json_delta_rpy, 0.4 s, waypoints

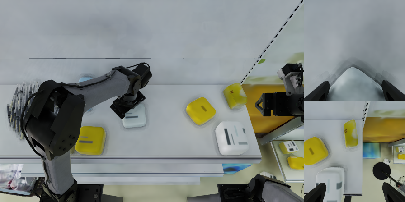R 259 -358 201, 47 2 -88, 1 -100 -1, 91. L 335 135 29, 14 15 -98, 72 -70 -1, 84. Camera -17 31 715, 49 0 -87, 0 -100 0

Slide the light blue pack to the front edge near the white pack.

{"right": {"position": {"x": 0.0, "y": 0.0, "z": -0.1}, "rotation": {"roll": 0.0, "pitch": 0.1, "yaw": 0.0}, "grip": 1.00}, "left": {"position": {"x": -45.1, "y": -49.1, "z": -3.0}, "rotation": {"roll": -5.4, "pitch": 9.2, "yaw": 1.9}}}
